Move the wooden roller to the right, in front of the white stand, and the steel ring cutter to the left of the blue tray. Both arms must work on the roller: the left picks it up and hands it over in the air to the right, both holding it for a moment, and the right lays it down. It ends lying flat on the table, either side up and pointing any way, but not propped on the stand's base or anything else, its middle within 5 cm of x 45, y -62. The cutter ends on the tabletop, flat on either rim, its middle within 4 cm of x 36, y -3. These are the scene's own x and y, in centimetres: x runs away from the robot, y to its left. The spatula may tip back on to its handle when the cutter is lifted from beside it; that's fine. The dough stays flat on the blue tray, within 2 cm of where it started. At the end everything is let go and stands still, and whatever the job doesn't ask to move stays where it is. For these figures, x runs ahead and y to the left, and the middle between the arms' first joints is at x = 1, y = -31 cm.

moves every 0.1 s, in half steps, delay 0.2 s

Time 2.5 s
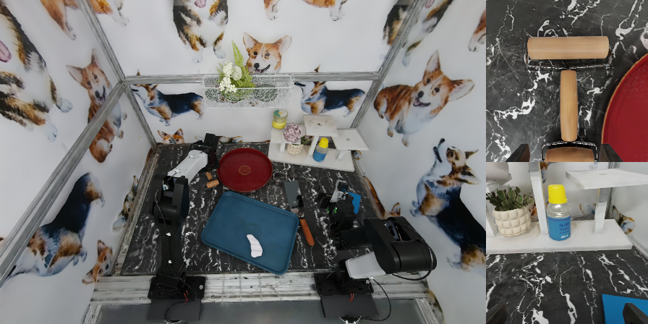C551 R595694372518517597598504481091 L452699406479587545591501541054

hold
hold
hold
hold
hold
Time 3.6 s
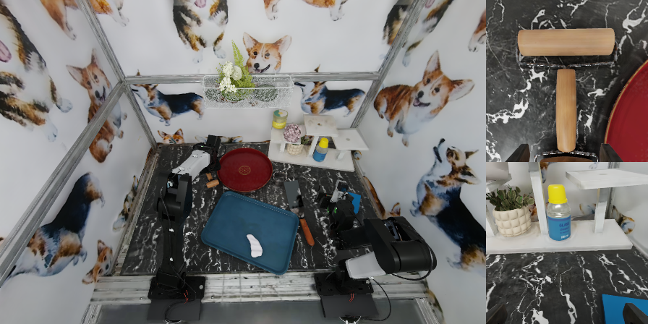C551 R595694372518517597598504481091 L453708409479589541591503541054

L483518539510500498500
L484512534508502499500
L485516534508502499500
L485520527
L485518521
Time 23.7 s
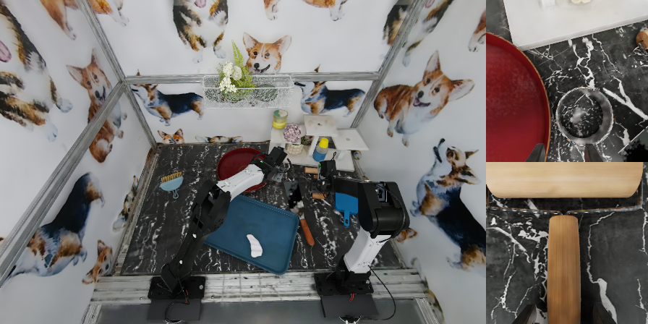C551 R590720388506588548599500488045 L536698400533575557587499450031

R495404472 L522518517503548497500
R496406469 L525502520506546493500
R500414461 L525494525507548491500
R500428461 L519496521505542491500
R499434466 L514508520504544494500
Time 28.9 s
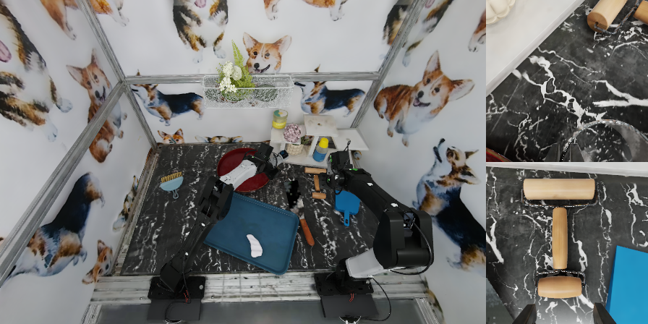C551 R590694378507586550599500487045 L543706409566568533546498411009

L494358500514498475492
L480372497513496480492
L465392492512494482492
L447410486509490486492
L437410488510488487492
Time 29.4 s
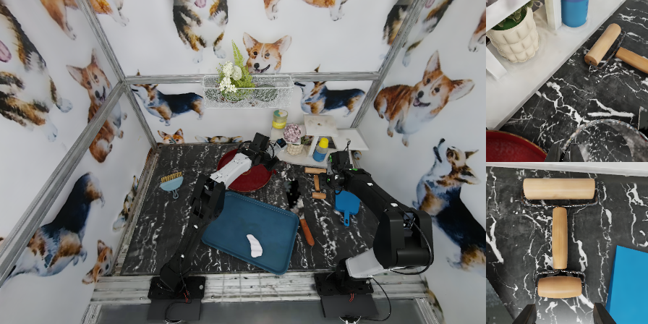C551 R590694378507586550599499487045 L537692407568564536549497413009

L434408492514486486492
L433410494515486488492
L432420492515486490492
L431428495513484490492
L428440492514484492492
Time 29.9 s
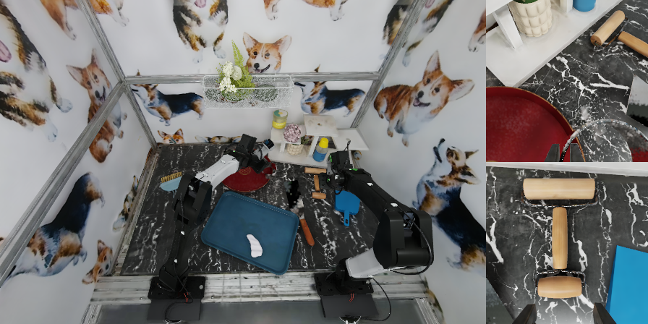C551 R590694378507586550599499487045 L522688402565565540556496417009

L424448493512482493492
L424452493512484493492
L425454495514484492492
L427458494515484494492
L426462493513484495492
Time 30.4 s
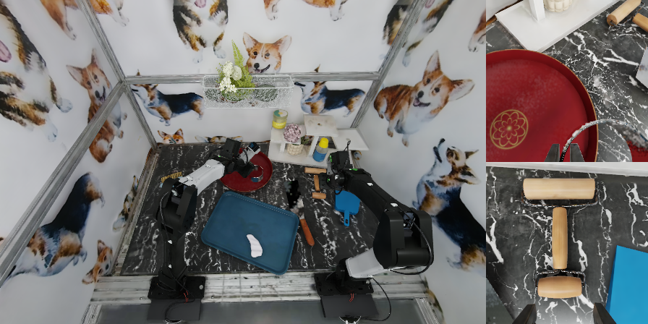C551 R590694378507586550599499487045 L504689396559567545564495423009

L449458501515488494492
L447460502515488494492
L442464499516488496492
L428472492514486497492
L446464500514490497492
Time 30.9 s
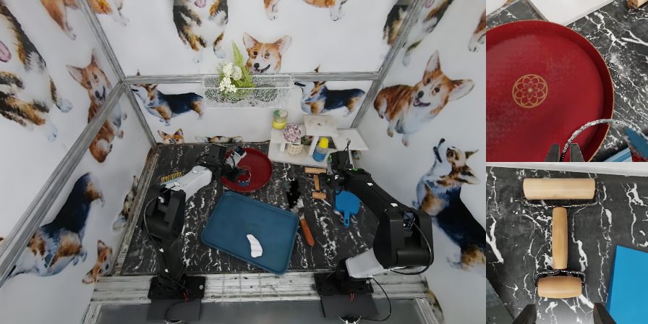C551 R590694378507586550599499487045 L490692392554569549571495430009

L447464502516490498492
L444468501516490498492
L429478489513488499492
L444472499514492499492
L446470500514492499492
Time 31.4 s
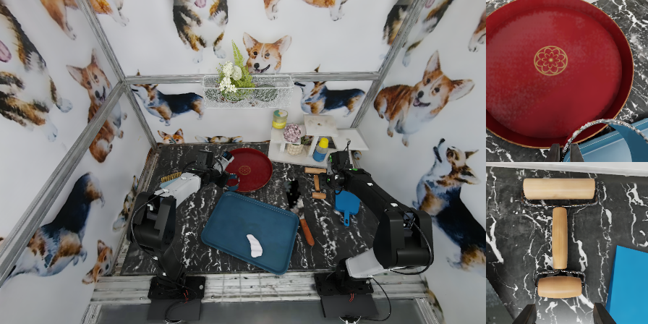C551 R590694378507586550599499487045 L476695388547571553578495437009

L444472499514494499492
L432478490513492499492
L447474497514494499492
L451476496513496499492
L448476495512496497492
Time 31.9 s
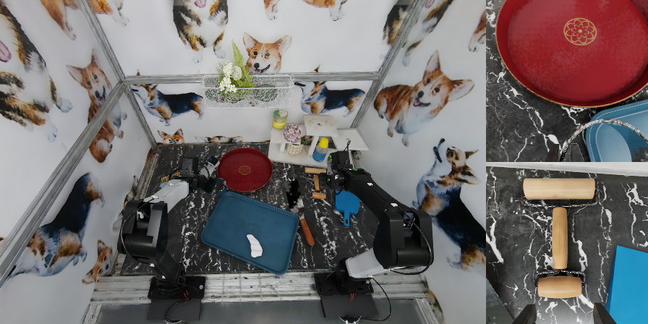C551 R590694378507586550599499487045 L462698384541572556583496444009

L432482490513492499492
L448478495513494499492
L451482496513496499492
L449486496513498499492
L432494490511494500492
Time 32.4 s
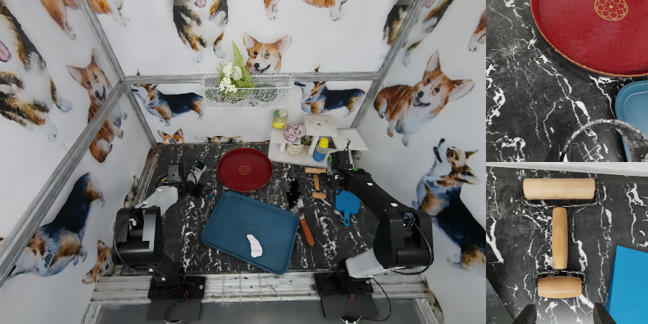C551 R590694378507586550599499487045 L449701380536573558587496451009

L449488496511496500492
L474504504513500501492
L491524510515504500492
L494540511514504499492
L494540517512504497492
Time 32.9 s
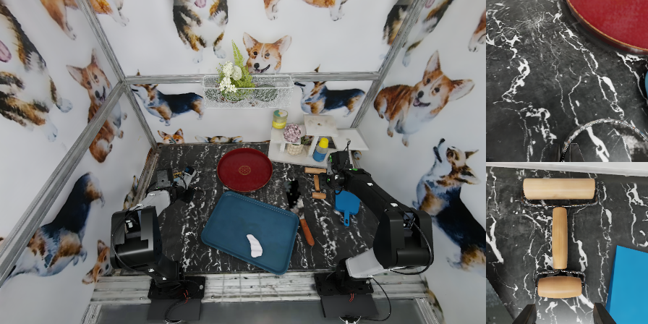C551 R590694378507586550599499487045 L440706376532574559589497455009

L497530525514504499492
L500512528517504500492
L502506527517504500492
L502504521511502500492
L500506515506502500492
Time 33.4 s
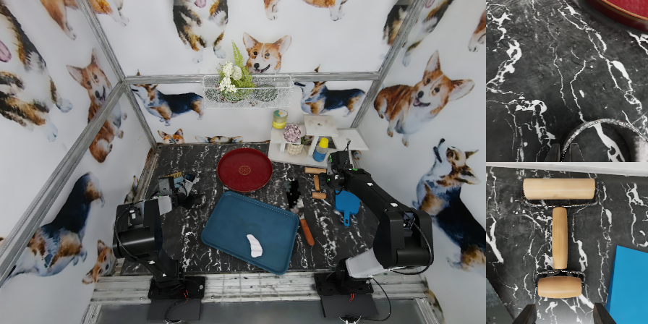C551 R590694378507586550599499487045 L439715377533572561589498454009

L499506509503500501516
L498508505501500502516
L497508503501500502513
L498502507
L498500507
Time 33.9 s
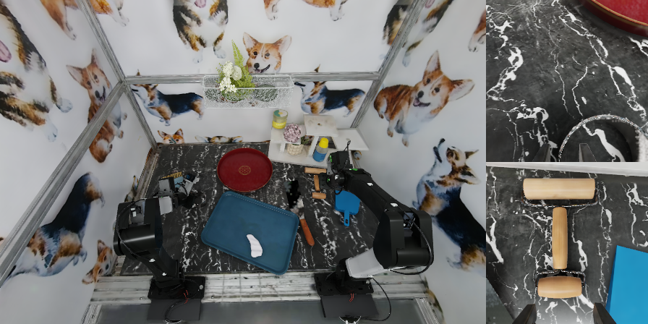C551 R590694378507586550599499487045 L439716378534571562589498454023

L500500504
L497472499
L496446495
L486410475
L475374463
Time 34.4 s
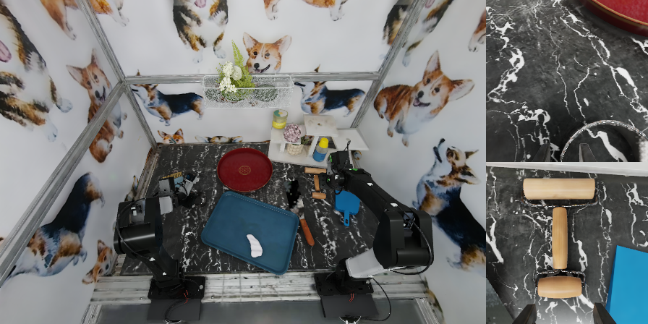C551 R590694378507586550599499487045 L439716377534571561589498454023

L473378459
L482404455
L501452463495506493500
L509478473493506492500
L512482487498506494500
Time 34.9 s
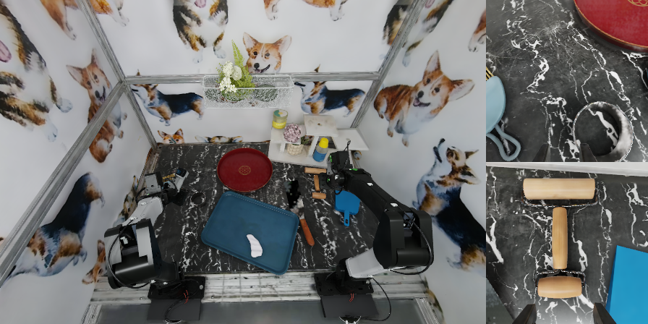C551 R590694378507586550599499487045 L433698371530570564590502456023

L509474496502504495500
L507470502505504496500
L506468504507504497500
L504470505507502497500
L502478506506502500500
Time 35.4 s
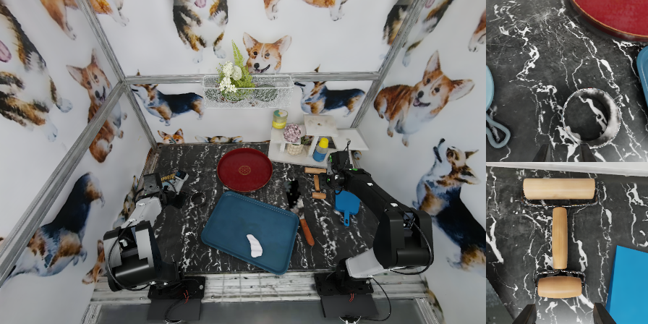C551 R590694378507586550599499487045 L434699369533572561589498454023

L501488504
hold
hold
hold
hold
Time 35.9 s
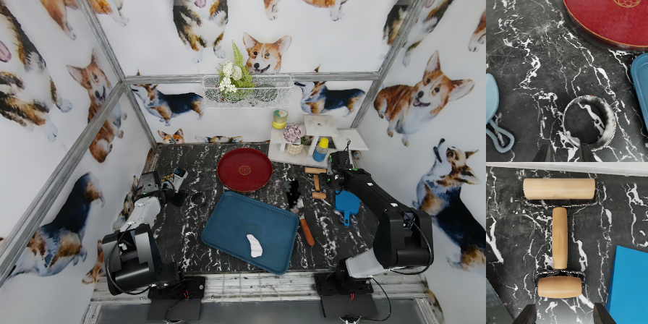C551 R590694378507586550599499487045 L434695370534570563589499453023

hold
hold
hold
hold
hold
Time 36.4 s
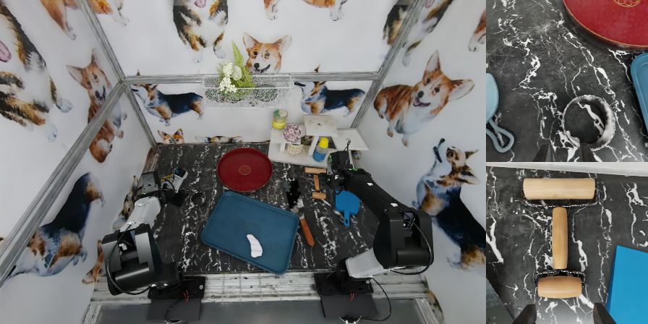C551 R590694378507586550599499487045 L434695370534570563589499453023

hold
hold
hold
hold
hold
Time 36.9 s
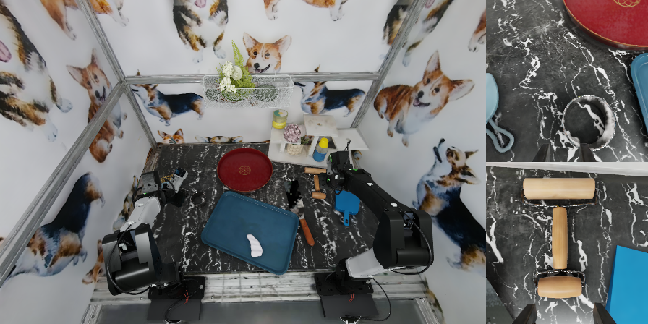C551 R590694378507586550599499487045 L434695370534570563589499453023

done
